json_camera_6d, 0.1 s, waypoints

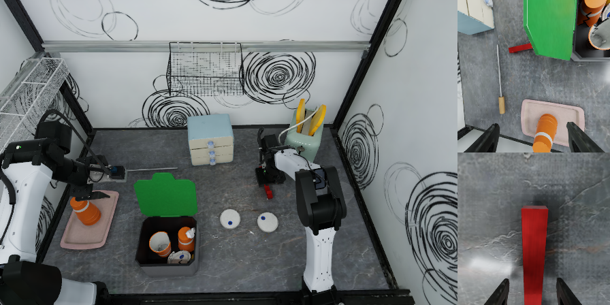R 148 118 1036, -5 45 89, 98 -14 13, 46. L -348 86 749, 30 33 89, 3 93 -36, 69. Camera 895, 1 -63 -77
{"right": {"position": [0.148, 0.118, 1.036], "rotation": [-0.188, -0.879, 0.437, 0.981, -0.143, 0.133], "gripper": 0.046}, "left": {"position": [-0.348, 0.086, 0.749], "rotation": [0.953, -0.136, -0.271, 0.031, 0.933, -0.359], "gripper": 0.069}}

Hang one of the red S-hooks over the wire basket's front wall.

{"right": {"position": [0.147, 0.123, 1.038], "rotation": [-0.188, -0.877, 0.441, 0.981, -0.143, 0.133], "gripper": 0.046}, "left": {"position": [-0.286, 0.068, 0.727], "rotation": [0.847, -0.236, -0.477, 0.047, 0.926, -0.376], "gripper": 0.070}}
